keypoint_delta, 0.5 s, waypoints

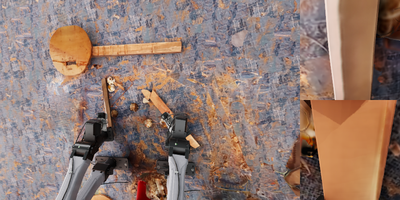R 0 785 -236, 2 100 -2, 76 0 65, 49. L -374 781 -264, -3 100 2, 99 3 10, 28. Camera 803, -19 98 -12, 98 19 0

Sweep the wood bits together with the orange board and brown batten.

R495492510519501497482499517 L574495489505498509519502489
